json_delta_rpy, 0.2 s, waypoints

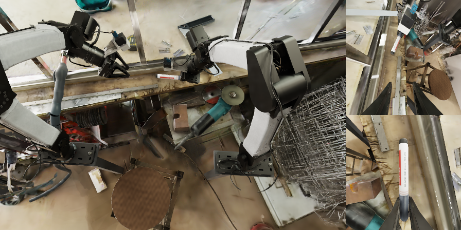R 336 -86 155, 13 39 -91, 99 -4 12, 19. L 294 127 240, 0 -74 -67, -93 -24 27, 43. Camera -101 -67 823, 37 2 -93, 6 -100 0

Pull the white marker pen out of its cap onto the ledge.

{"right": {"position": {"x": 5.3, "y": 29.2, "z": 14.7}, "rotation": {"roll": -0.2, "pitch": -14.4, "yaw": 10.5}, "grip": 0.00}, "left": {"position": {"x": 13.6, "y": -23.5, "z": -5.2}, "rotation": {"roll": 0.0, "pitch": -0.7, "yaw": 1.8}}}
